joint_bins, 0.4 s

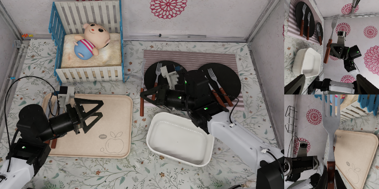R joints 23 89 54 6 -44 52, 337 -30 200, 30 89 -34, 18 -40 -90, 13. L joints -11 60 27 20 50 -77, 271 117 227, 46 -87 -15, 1 -16 99, 87. Camera 5 0 858, 45 -3 -89, -1 -100 3

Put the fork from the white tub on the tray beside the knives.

131 137 115 196 104 204 0 101 143 129 165 118 99 255
